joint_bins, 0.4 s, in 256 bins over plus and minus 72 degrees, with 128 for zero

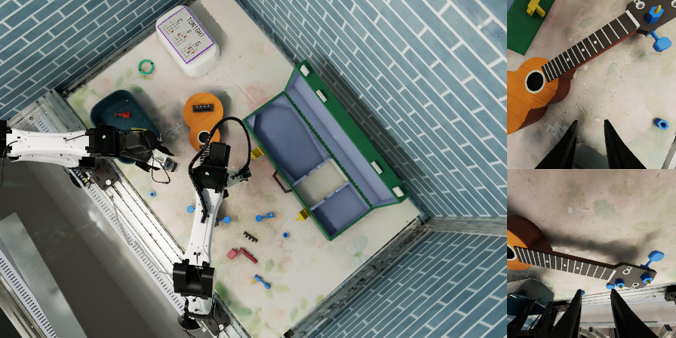R joints 42 116 103 -78 -8 62, 267 -29 122, -12 10 -99, -35 -94 -6, 37. L joints -34 64 36 -31 8 30, 209 131 92, 34 -41 -85, -89 -43 -15, 36. Camera 307 -181 1269, 8 10 -99, 77 -64 0

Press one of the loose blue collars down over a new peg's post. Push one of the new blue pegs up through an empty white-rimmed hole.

98 129 124 118 121 126 102 104 164 154 137 110 94 99
